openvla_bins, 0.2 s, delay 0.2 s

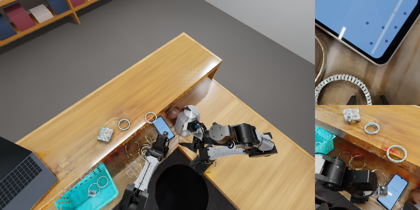R 115 134 724, -83 3 56, 27 -86 44, 79. L 26 276 1065, 17 8 98, 91 36 -19, 27. Camera 1092, 0 -45 -89

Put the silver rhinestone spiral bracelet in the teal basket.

128 128 128 128 128 128 214 128 128 128 128 128 128 24
